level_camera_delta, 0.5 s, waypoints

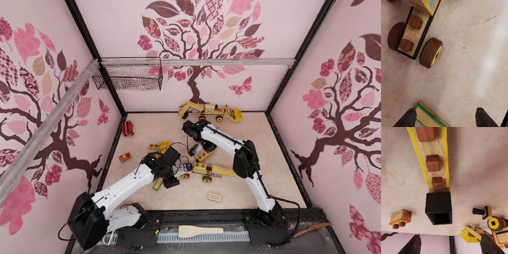R 106 775 503, 37 87 32, -58 -5 81, 59. L -81 774 299, 24 95 17, 27 10 -96, 59. Camera 887, 0 77 63, 100 0 0

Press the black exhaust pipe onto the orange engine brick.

R506470499505513515501 L561512488499513498501
